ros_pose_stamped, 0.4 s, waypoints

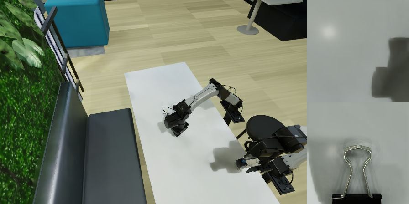R 449 -123 13, -1 0 -100, -86 -51 1, 39. L 262 226 204, 30 2 -95, 7 -100 0, 26. Camera 727 422 979, -14 -66 -74, -98 22 -1
right_pose: {position: {x: 0.4488, y: -0.1229, z: 0.0134}, orientation: {x: 0.869, y: -0.495, z: -0.005, w: 0.005}}
right_gripper: {position: 0.0387}
left_pose: {position: {x: 0.2615, y: 0.2257, z: 0.2039}, orientation: {x: -0.988, y: -0.034, z: -0.151, w: 0.007}}
left_gripper: {position: 0.0262}

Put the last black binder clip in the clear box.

right_pose: {position: {x: 0.4459, y: -0.1289, z: 0.0916}, orientation: {x: 0.859, y: -0.507, z: 0.050, w: -0.049}}
right_gripper: {position: 0.0329}
left_pose: {position: {x: 0.2616, y: 0.2258, z: 0.2038}, orientation: {x: -0.988, y: -0.033, z: -0.151, w: 0.007}}
left_gripper: {position: 0.0256}
